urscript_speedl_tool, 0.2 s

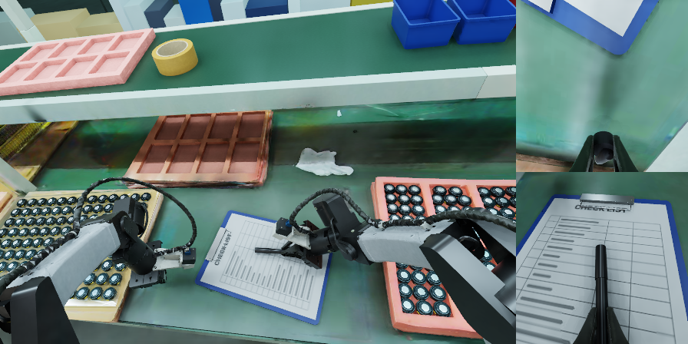R -29 685 319, -80 58 11, 15 1 99, 12. L -341 663 263, 2 100 2, 15 1 -99, 20. Camera 708, -11 75 65, 99 15 0

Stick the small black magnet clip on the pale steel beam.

speedl(in_tool([0.033, 0.071, -0.064, -0.29, 0.01, 0.18]), a=5) # right
rq_move(241) # right
speedl(in_tool([0.082, -0.062, -0.105, 0.30, 0.41, -0.27]), a=5) # left
rq_move(255) # left
